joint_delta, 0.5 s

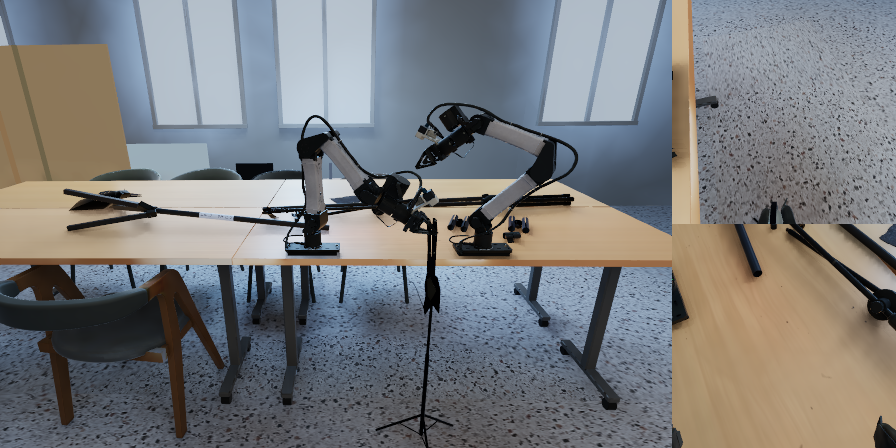R joints 58 48 67 -59 -3 -3, 116 -96 308, 35 69 -63, 89 -45 0, 92. L joints -112 87 39 21 -5 -2, -145 -97 139, -24 -86 -46, -96 28 -2, 3. Camera -1335 174 594, 94 3 -34, 3 -100 -1

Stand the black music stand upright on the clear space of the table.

L497472520500500498497
